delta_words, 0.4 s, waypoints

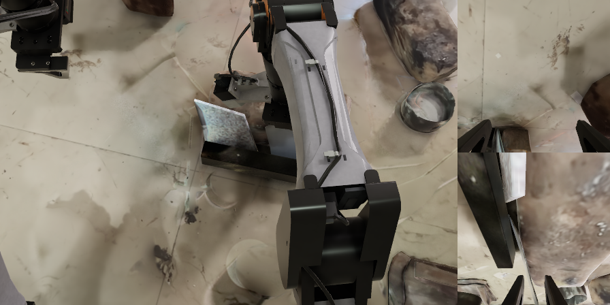R 106 650 312, 20 98 -3, 22 -1 97, 22. L -254 593 409, 3 99 13, -2 -13 99, 92. Camera 755, 0 93 36, 100 0 0

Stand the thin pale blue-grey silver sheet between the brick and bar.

R right 3 up 30 away 1 tipaway 5 tipright 2 open 17 L open 1
